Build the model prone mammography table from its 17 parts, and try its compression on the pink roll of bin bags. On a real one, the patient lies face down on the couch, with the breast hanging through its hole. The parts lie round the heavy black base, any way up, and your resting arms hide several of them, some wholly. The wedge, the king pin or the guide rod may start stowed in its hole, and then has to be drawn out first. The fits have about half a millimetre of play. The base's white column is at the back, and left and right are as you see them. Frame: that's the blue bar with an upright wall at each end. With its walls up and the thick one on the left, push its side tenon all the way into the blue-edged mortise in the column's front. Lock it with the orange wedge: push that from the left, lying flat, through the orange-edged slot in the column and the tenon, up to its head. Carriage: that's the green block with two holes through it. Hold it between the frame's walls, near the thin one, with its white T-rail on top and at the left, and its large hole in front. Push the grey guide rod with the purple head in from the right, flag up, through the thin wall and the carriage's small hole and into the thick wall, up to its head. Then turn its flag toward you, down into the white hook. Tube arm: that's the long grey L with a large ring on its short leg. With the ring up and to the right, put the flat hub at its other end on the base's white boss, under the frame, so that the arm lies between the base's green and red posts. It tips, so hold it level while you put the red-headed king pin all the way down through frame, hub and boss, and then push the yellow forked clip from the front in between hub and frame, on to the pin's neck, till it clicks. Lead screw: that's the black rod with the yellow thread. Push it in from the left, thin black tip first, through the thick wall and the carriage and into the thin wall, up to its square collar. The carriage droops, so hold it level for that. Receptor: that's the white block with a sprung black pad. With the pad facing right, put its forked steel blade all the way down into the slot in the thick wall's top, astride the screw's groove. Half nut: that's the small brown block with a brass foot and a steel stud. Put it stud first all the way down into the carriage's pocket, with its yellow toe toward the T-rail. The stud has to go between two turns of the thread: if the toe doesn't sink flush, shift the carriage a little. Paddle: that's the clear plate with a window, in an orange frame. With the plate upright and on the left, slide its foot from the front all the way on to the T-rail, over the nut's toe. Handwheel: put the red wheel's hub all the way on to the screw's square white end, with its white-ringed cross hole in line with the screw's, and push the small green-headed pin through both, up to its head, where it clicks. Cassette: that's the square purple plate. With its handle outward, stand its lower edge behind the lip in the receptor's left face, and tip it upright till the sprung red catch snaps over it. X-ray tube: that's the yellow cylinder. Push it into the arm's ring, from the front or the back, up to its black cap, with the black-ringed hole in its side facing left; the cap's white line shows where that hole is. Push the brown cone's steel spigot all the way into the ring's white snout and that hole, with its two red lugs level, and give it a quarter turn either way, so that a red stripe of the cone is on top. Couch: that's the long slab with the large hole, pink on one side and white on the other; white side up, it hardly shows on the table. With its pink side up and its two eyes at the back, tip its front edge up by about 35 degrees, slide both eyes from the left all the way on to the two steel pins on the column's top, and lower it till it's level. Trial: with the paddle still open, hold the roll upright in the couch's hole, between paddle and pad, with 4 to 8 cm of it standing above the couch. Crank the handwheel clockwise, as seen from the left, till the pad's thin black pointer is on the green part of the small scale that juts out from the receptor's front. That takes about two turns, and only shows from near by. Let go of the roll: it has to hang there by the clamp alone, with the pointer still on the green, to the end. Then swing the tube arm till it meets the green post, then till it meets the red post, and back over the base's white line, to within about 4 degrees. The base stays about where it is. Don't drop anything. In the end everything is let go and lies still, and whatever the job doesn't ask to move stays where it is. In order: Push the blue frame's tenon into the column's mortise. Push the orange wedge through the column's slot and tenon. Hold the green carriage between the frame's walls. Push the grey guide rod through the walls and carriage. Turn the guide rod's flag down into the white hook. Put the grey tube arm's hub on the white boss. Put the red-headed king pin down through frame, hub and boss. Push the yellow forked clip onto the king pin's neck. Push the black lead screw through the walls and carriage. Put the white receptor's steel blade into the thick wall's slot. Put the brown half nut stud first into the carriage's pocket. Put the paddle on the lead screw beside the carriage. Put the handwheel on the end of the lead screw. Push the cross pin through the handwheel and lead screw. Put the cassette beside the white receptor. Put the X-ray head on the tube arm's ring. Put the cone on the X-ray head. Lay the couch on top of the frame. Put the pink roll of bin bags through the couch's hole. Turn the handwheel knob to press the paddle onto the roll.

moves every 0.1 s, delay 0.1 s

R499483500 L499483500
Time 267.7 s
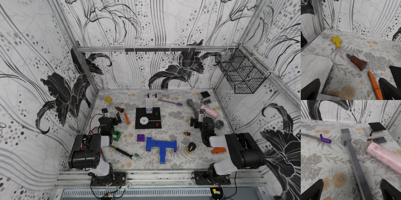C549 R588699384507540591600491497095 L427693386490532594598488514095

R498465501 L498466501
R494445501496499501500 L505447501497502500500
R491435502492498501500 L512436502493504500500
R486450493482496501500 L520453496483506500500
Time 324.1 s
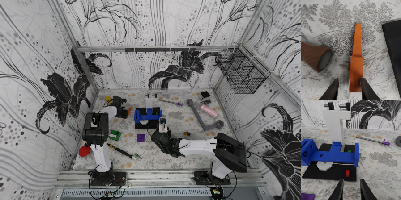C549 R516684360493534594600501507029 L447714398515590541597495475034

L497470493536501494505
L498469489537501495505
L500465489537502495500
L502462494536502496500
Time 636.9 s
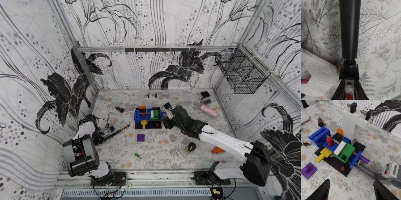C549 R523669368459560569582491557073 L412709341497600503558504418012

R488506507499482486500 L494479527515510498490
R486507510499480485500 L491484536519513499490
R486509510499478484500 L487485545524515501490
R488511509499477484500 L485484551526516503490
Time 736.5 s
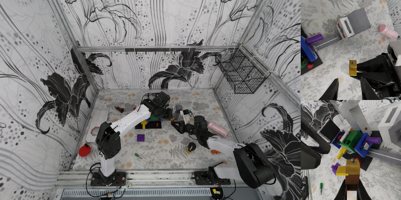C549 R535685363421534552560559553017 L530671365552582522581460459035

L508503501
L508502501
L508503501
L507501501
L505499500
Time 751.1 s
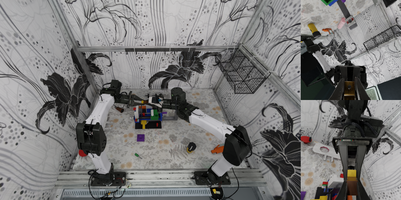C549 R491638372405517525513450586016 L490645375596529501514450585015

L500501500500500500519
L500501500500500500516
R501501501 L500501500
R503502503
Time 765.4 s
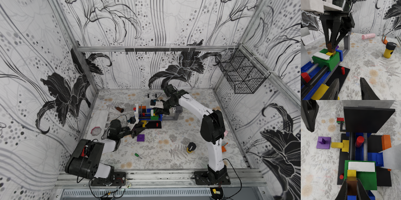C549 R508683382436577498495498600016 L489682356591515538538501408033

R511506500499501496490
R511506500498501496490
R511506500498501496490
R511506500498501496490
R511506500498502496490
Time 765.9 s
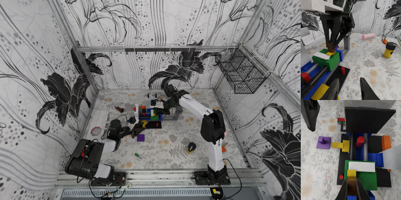C549 R508683382436577498494498600016 L489682356591515538538501408033

R511506500498502496490
R511506500498502496490
R511506500498502496490
R511506500498502496490
R511506500498502496490
R511506500498502496490
R511506500498502496490
R507504500499501497490
R504502500500501499490
R506503500
R508504500499501498490
R510504501499501497490
R512505501498501496490
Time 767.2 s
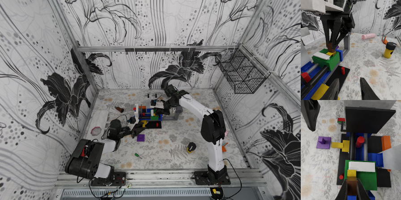C549 R508683382435576498494497600016 L489682356591515538538501408033

R514506501498502496490
R515506501498502495490
R515506501498502495490
R514506501498503495490
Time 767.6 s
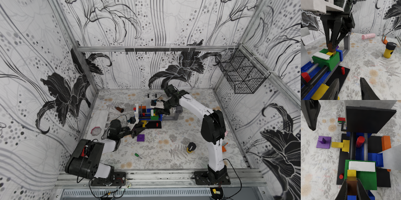C549 R508683382435576498493497600016 L489682356591515538538501408033

R514506501497503495490
R514506501497503495490
R514506501497503495490
R514506501498503495490
R513506501498503495490
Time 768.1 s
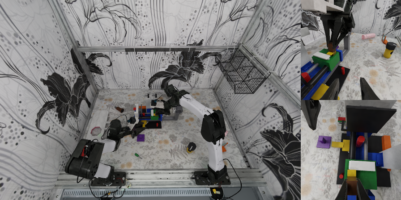C549 R509684382437577498494498600016 L489682356591515538538501408033

R507500501
R505498500
R505498500
R505498500
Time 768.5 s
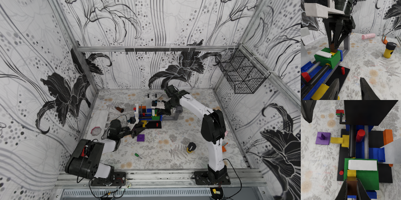C549 R510685382438579498495499600016 L489682356591515538538501408033

R504498500
R503498500
R497495500
R497495500
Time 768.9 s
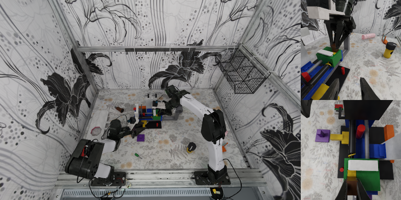C549 R512686382440580498496500600016 L489682356591515538538501408033

R497495500
R498495500
R498495500
R496496499
R494497498500499502490
R491496498500498502490
R489494498500498503490
R490494498500498503490
R490494499501498503490
R490494499501498503490
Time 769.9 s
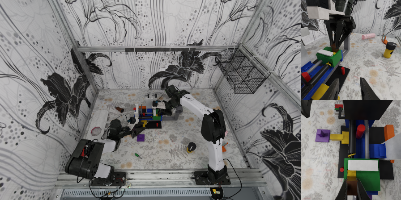C549 R512686382440580498496500600016 L489682356591515538538501408033

R490494499501498503490
R490494499501498503490
R490494499501498503490
R491494499501498503490
R492495500501499503490
R493495500501499503490
R493496500501499503490
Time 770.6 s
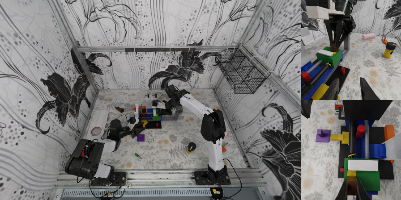C549 R512686382441580497496501600016 L489682356591515538538501408033

R494496499501499503490
R494496499501499503490
R495496500
R495497500
R496497500
R497498500
hold
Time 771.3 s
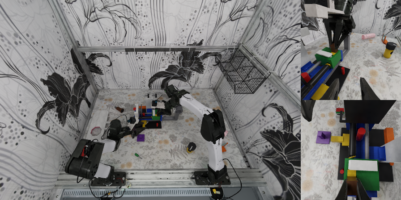C549 R511685382439579497495500600016 L489682356591515538538501408033

hold
hold
hold
hold
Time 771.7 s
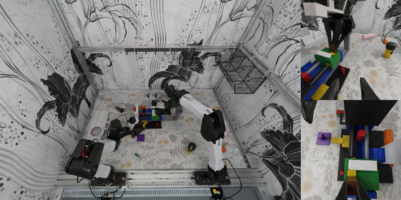C549 R510685382438579497495500600016 L489682356591515538538501408033

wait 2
R502500500
R502499500
hold
R500500500500501498490
R498501500500502497490
R498503500500502497490
R499506500501502497490
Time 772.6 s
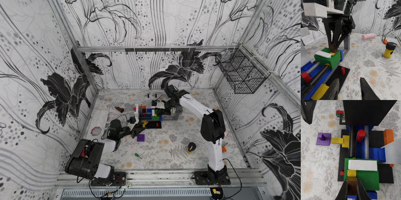C549 R510685382438579497496500600016 L489682356591515538538501408033

R500508500500501497490
R502509499500501496490
R503509500499501496490
R503508500499501496490
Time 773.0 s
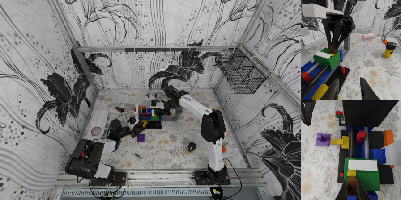C549 R509685382438578498496500600016 L489682356591515538538501408033

R504507500499501496490
R504507500499501496490
R504507500499501496490
R503507500499501496490
R503506500499501497490
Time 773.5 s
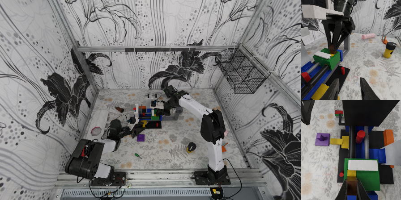C549 R509686382439579499497499600016 L489682356591515538538501408033

R503506500499501497490
R503505500
R503505500
R503504501
R502504501
R502504501
R502504501
R502503500
R501503500
R501504500
R501503500
R502503500
R501503500
R501503500
R501503500
R501504500
R500505499499500497490
R500505499
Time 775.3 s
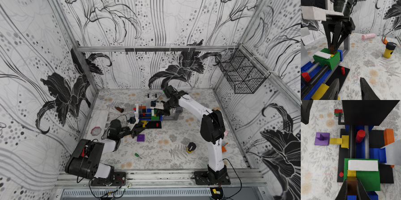C549 R509686382440580499497499600016 L489682356591515538538501408033

R501505500
R501505500
R501505500
R501505500
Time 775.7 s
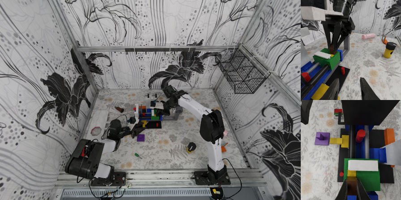C549 R509686382440580498497500600016 L489682356591515538538501408033

R501505500
R501505500
R501505500
R501505500
R501505500
R501505500
R501505500
R501505500
R500502500
R499500500500500500490
R500500500500500500518
R500500500500500500518
R499500500500500501515
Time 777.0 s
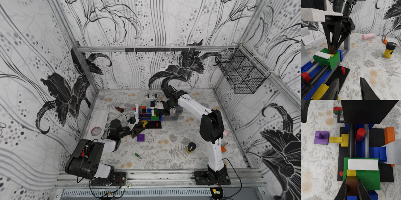C549 R510687382443582498498500600024 L489682356591515538538501408033

R494491498501499505500
R494491499501499505500
R494491499501499505500
R504479500500500505500
R514468500500501504500
R521463499497507501500
R526459496495512499500
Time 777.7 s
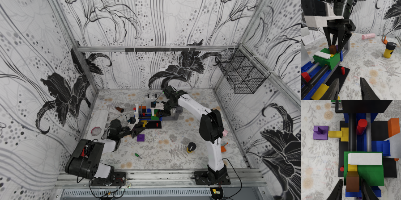C549 R513688382448585497500503600032 L489682356591515538538501408033

R522457494495516499500
R517455491496518500500
R515452491497519501500
R516449491498521500500
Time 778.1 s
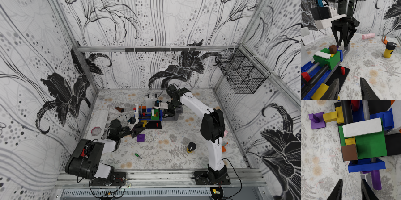C549 R523689380459591496516512598032 L489682356591515538538501408033

R521451490498523498500
R521455490498524498500
R521460489498525498500
R522464488498525498500
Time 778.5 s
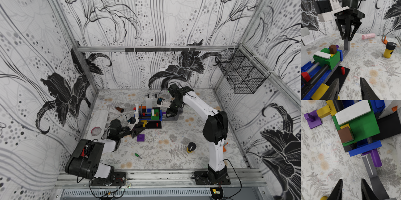C549 R530684378469595498538514592032 L489682356591515538538501408033

R519466488500525499500
R517468486501525499500
R515469486502525500496
R514471486503525500500
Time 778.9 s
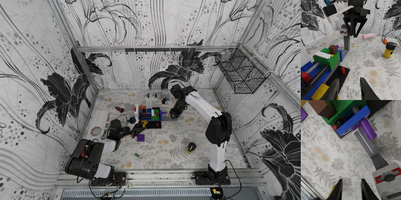C549 R539683374483598499561512579032 L489682356591515538538501408033

R513473486504525500500
R513474486505525500500
R513476487507525501500
R514478487508525501500
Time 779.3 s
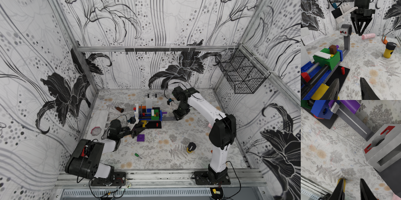C549 R547683370495600500579504562029 L489682356591515538538501408033

R513479487509526501500
R511480489511526501500
R511482490512526501495
R510484490513525502495
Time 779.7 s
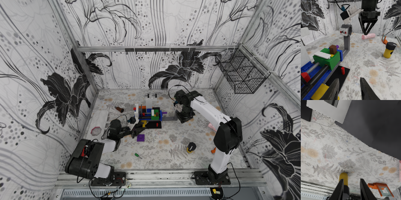C549 R556684364507600501591493540028 L489682356591515538538501408033

R509485491514525502500
R509485491515525502500
R509486492516525502500
R510487492517525502500
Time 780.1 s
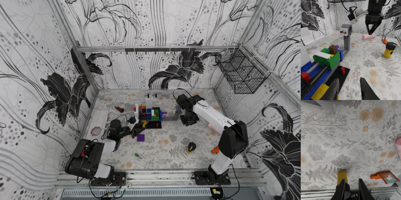C549 R563685359519598503597481517024 L489682356591515538538501408033

R511488492518525502500
R511488492519525502500
R511489492520524502500
R511490492520524502500
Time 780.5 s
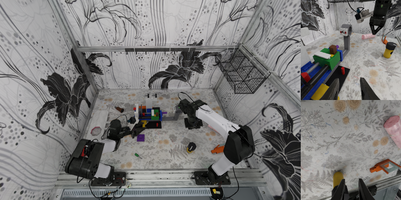C549 R571687354530595506595470493024 L489682356591515538538501408033

R512491492521524502500
R512492493522524502500
R513492492523523502500
R513493493524523502500
